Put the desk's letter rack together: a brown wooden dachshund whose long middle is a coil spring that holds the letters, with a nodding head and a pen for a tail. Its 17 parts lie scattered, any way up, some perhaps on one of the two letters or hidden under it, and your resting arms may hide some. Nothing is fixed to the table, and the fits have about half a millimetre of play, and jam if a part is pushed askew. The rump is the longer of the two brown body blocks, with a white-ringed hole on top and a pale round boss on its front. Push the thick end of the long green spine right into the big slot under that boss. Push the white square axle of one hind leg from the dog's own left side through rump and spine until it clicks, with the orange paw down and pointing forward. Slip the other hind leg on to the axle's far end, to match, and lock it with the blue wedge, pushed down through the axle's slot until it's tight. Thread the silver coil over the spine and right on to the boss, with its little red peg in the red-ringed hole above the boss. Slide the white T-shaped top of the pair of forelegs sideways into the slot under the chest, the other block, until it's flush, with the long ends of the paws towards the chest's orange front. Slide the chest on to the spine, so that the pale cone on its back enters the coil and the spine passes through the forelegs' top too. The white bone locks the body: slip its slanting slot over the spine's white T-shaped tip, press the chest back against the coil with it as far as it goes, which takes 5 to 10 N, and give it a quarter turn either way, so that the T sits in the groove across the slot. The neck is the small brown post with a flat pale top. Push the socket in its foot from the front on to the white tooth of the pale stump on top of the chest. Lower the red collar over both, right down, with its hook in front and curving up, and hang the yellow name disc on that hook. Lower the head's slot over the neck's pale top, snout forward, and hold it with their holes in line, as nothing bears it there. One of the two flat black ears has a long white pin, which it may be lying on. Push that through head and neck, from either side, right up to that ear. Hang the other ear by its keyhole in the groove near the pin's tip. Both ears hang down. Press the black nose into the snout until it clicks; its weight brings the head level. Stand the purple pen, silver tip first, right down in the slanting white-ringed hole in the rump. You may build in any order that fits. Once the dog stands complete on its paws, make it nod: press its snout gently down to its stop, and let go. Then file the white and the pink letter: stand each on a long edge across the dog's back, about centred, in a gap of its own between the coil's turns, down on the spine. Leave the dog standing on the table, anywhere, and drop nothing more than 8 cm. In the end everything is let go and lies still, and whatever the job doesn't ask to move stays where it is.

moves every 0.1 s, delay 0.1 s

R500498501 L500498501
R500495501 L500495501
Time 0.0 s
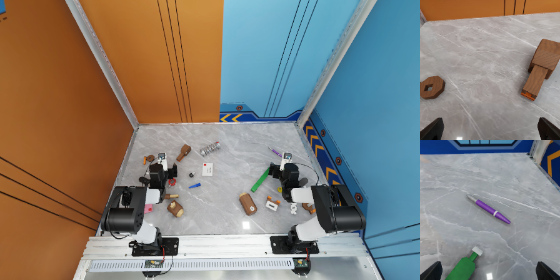C552 R595709375517545588598496483094 L436708375494543590600508503094

R500488503 L500488503
R500480505 L500480505
R500466508 L500467507
R500458510 L500458509
R495453509499499501500 L504453507498500499500
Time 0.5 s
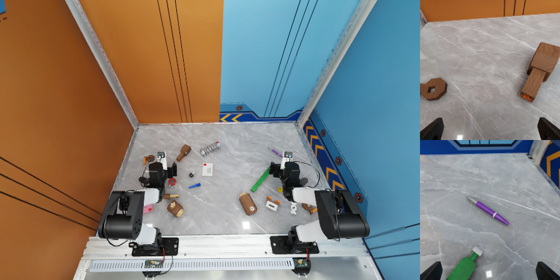C552 R595703376517545588598496483094 L436702376494543590600508503094

R491452507494498502500 L507453505493501498500
R484457503487496503500 L512459501486501497500
R478465498481495504500 L516468495479501496500
R473476489475494505500 L519480485473501495500
R471484481470494505500 L519486477469500495500
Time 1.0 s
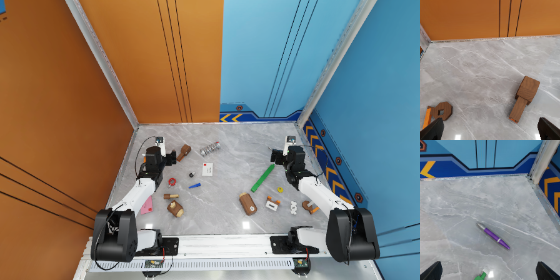C552 R591683381514550586599497486094 L440682381497548587600505500094

R472486471468494505500 L518488466467499496500
R472488465466494505500 L517488460466499496500
R475490455465495504500 L513490452464498498500
R476490448464495503500 L510491445463497499500
R480487440465496502500 L508489437464497500500
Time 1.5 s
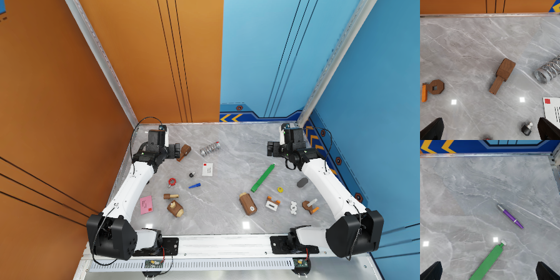C552 R579669373503576565600499497094 L449668372502575566600499498094

R484485436466497501500 L505486432465497501500
R489487437469498500500 L501487433469497502500
R493489440472499499500 L498489438472496503500
R497495450477500499500 L497496449477497503500
R499498461482501499500 L496498460482497503500
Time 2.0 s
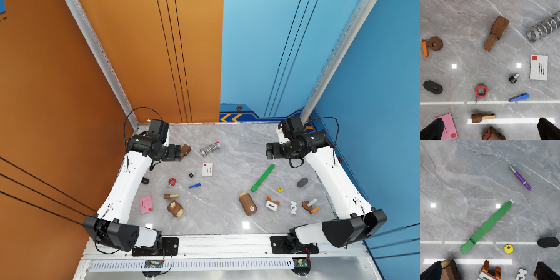C552 R573660356500591540600499502094 L452659354501591541600499500094

R501501473487501499500 L495501473488498502500
R500501483492501500500 L496501483492498501500
R500501490495501500500 L498500490496499501500
R499499494497500501500 L499498493
R499499495 L499498495
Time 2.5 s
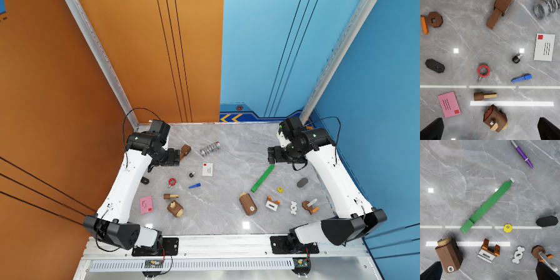C552 R574661351501595532600498502094 L451660349499595533600500501094

R499498496 L499498495
R499498497 L499497496
R500498499 L500497498
hold
hold
